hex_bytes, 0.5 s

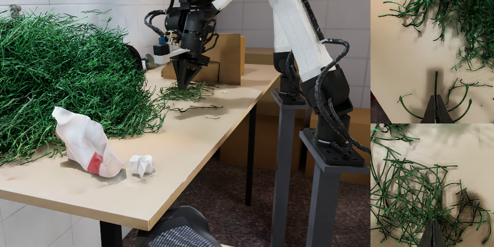R -7 235 1275, -32 95 -5, -24 -3 97, 2. L -8 197 998, -22 95 -22, -69 1 73, 3. Camera 337, 0 29 96, 100 0 0

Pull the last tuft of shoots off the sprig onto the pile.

8037FF8018017EE801FFF800800800800800800FFF
